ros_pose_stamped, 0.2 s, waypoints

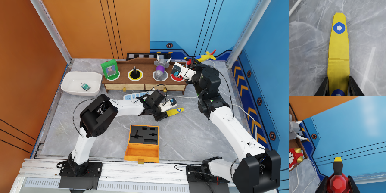R 412 -207 342, 99 15 -9, 13 -30 95, 30. L 315 -110 15, 22 -54 -81, -93 -37 0, 33. Camera -134 -26 905, 54 4 -84, 4 -100 -2
right_pose: {position: {x: 0.4122, y: -0.2066, z: 0.3416}, orientation: {x: 0.565, y: 0.475, z: 0.575, w: 0.354}}
right_gripper: {position: 0.0303}
left_pose: {position: {x: 0.3151, y: -0.1099, z: 0.0151}, orientation: {x: 0.788, y: -0.534, z: 0.254, w: 0.170}}
left_gripper: {position: 0.0333}

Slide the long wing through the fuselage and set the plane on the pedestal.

right_pose: {position: {x: 0.3976, y: -0.1814, z: 0.3207}, orientation: {x: 0.491, y: 0.542, z: 0.598, w: 0.327}}
right_gripper: {position: 0.0000}
left_pose: {position: {x: 0.3140, y: -0.0935, z: 0.0533}, orientation: {x: 0.788, y: -0.533, z: 0.255, w: 0.171}}
left_gripper: {position: 0.0000}
